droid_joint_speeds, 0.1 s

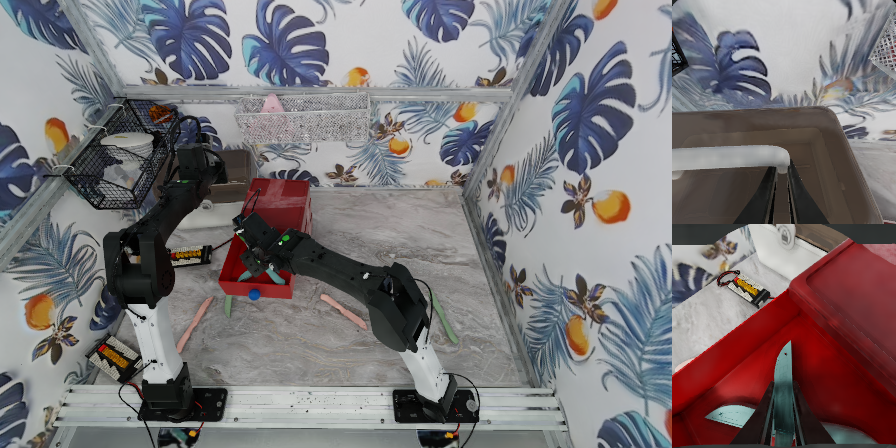R joints 57 120 108 -38 7 9, 327 152 179, 46 47 -76, 71 -70 0, 18. L joints 1 121 104 -7 -2 -2, 629 315 234, 91 4 -42, 5 -100 2, 13. Camera -120 -64 872, 63 0 -78, 0 -100 0

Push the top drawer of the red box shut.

[0.00, 0.00, 0.00, 0.00, 0.00, 0.00, 1.00, -0.01, 0.00, -0.02, 0.02, 0.00, 0.00, 1.00]
